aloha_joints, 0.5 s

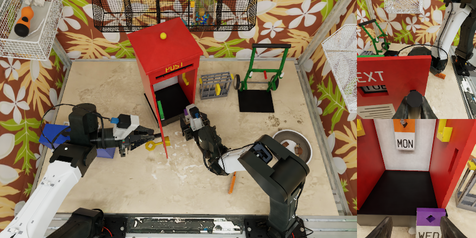R joints 42 115 42 61 16 1, 399 -11 90, 89 41 -20, 43 -90 3, 60. L joints -9 64 44 -12 67 30, 246 104 256, 17 -96 -21, -99 -17 0, 16. Camera -5 10 855, 45 2 -89, 1 -100 -2
[-0.165, 1.117, 0.775, -0.212, 1.169, 0.529, 0.18, 0.726, 2.001, 0.735, 1.072, 0.287, 0.022, 0.65]

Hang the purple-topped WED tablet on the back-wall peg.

[-0.165, 1.117, 0.775, -0.212, 1.169, 0.529, 0.01, 0.667, 1.970, 0.610, 1.101, 0.220, 0.058, 0.65]
